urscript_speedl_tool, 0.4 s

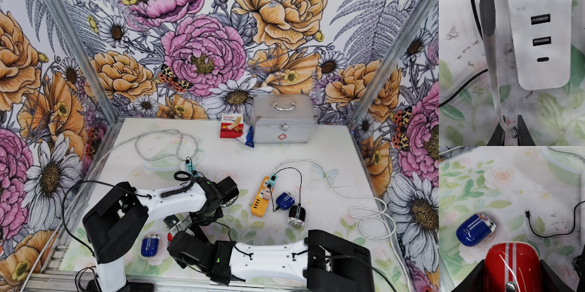R -135 741 234, -57 63 52, 69 2 72, 57. L -61 807 320, -11 98 15, 94 6 34, 13. Camera 836, -1 78 62, 100 1 0

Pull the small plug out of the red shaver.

speedl(in_tool([-0.046, -0.004, 0.046, 0.03, -0.10, -0.03]), a=5) # right
rq_move(132) # right
speedl(in_tool([0.007, 0.002, -0.026, -0.01, -0.02, 0.01]), a=5) # left
rq_move(165) # left
